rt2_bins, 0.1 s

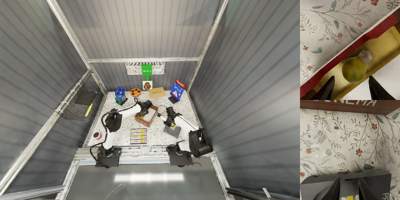R 250 -213 66, 28 22 -94, 86 -49 14, 30. L 355 21 67, 34 10 -94, 37 -93 3, 55. Camera -135 -67 901, 63 1 -78, -2 -100 -2

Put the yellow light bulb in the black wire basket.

0 128 128 128 128 128 128 175 129 128 125 129 129 128 105
